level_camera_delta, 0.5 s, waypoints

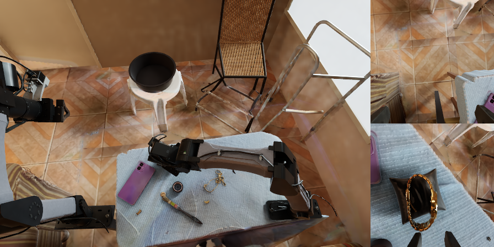R -37 746 292, -16 88 44, 56 -28 78, 26. L -428 551 365, -1 89 46, 100 0 3, 92. Camera 851, 0 86 51, 100 -1 0

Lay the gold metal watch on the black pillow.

R526443489501502500534 L500500500
